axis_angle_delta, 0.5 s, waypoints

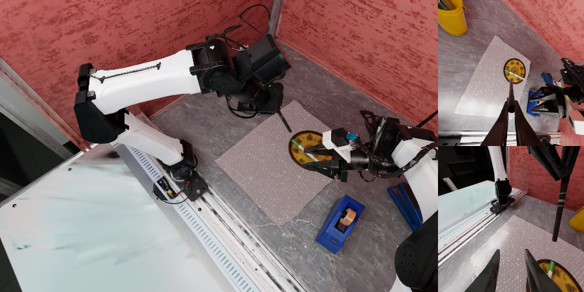R 252 47 175, -54 75 -38, 81 59 2, 39. L 250 187 256, 60 -19 -78, 34 -82 46, 10. Camera -99 -10 738, 31 37 -87, 75 -66 -2

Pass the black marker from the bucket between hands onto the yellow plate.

right position: -0.3 -0.2 0.7; rotation: 0.33 0.94 -0.10 2.8; gripper: 4.0
left position: -4.0 -4.1 -1.7; rotation: -0.91 -0.06 -0.41 13.0; gripper: 0.0
